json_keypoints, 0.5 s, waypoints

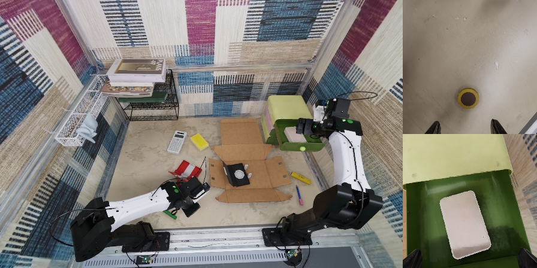R 380 -438 284, 63 -16 -76, -24 -97 0, 93. L 135 102 56, 14 -21 -97, -83 -56 0, 46. Camera -109 46 883, 63 0 -78, -3 -100 -3
{"right": {"points": [305.1, -419.4, 375.1, 394.4, -383.6, 283.7, 366.6, -493.3, 283.7]}, "left": {"points": [118.2, 127.0, 172.0, 108.0, 83.9, 55.7, 162.7, 120.8, 56.0]}}

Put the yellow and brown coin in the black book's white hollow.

{"right": {"points": [305.2, -419.4, 375.2, 394.4, -383.3, 283.7, 366.5, -493.6, 283.7]}, "left": {"points": [121.3, 122.3, 122.7, 109.9, 79.2, 6.4, 164.9, 116.4, 6.2]}}
